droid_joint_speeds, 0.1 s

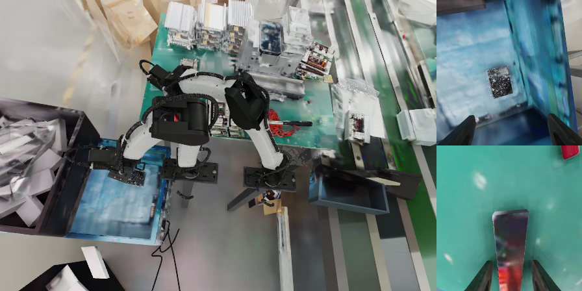R joints 61 132 103 -55 4 27, 239 249 16, 12 7 -99, 56 -83 1, 42. L joints 99 88 30 -20 15 21, 7 399 -22, 23 24 -94, 95 -26 16, 80. Camera -263 169 875, 40 -12 -91, 6 -99 16

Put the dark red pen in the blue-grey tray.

[0.00, 0.00, 0.00, 0.00, 0.00, 0.00, 0.56, 0.00, 0.00, 0.00, 0.00, 0.00, 0.00, 0.15]
